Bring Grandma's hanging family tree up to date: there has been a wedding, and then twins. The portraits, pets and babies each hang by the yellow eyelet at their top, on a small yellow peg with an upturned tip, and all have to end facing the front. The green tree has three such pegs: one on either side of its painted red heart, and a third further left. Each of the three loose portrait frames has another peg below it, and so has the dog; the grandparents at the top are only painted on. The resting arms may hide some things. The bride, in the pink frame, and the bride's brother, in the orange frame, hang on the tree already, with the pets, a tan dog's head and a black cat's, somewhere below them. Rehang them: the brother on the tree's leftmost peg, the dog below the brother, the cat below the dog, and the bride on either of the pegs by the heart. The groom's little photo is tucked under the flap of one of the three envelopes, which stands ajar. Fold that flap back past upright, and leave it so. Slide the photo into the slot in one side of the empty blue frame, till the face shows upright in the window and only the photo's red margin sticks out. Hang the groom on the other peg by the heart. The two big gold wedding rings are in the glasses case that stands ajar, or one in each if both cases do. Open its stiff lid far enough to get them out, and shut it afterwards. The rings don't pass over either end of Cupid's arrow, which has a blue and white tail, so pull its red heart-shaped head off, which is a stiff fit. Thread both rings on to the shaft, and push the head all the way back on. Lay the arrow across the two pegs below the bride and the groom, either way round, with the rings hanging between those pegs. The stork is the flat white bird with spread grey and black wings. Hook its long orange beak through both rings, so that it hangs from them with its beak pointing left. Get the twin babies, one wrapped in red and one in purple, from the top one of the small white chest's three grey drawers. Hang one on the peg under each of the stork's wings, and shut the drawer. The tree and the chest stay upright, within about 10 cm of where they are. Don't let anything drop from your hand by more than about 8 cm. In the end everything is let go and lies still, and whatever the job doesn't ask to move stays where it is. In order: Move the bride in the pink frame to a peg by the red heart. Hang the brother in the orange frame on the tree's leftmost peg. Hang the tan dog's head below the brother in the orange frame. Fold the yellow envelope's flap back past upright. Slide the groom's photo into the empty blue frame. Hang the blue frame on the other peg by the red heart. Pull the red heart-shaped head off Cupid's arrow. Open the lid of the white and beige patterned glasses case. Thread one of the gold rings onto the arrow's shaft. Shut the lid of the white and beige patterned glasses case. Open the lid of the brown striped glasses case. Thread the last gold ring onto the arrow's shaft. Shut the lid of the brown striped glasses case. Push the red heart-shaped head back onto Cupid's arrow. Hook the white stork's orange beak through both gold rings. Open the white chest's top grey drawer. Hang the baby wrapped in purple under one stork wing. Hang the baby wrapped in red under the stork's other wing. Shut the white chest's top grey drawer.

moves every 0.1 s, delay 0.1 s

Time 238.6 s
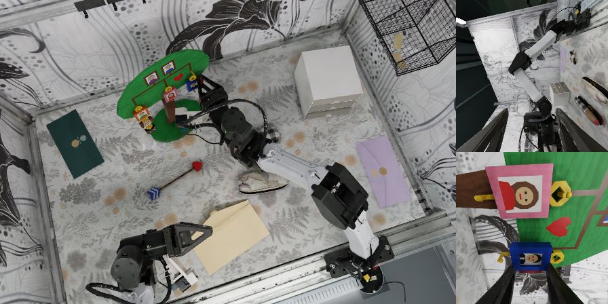C574 R484716362450500587504400502045 L493709262597499523498599515070

R505497505
R505497505
R505497504
R505497505
R505497505
R505497505
R505497505
R505497505
R505497504
R504497503
R502498501
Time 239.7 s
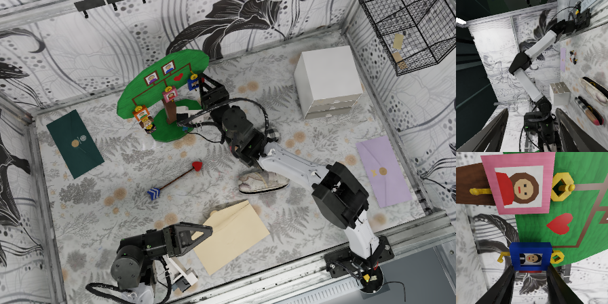C574 R485716363451500587504400502045 L493709262597499523498599515070

R500498500
R500497499
R500497499
R500497499
R500497499
R500498499
R500497499
R500498499
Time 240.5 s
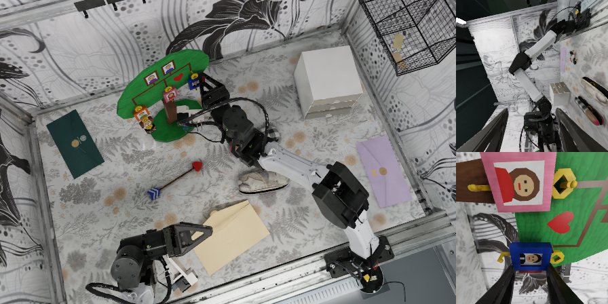C574 R485716363451500587504400502045 L493709262597499523498599515070

R500498500
R500498499
R500498499
R500498499
R500498499
R500498499
R500498500
R500498499
R500498499
R500498499
R500498500
R500498500
R500498499
R500498499
R500498500
R500498500
R500498500
R500498500
R500498500
R500498500
R500498499
R500498500
R500498500
R500498499
R500498500
R500498500
R500498500501498500490
R500498501
R500498501501497500490
R501498502
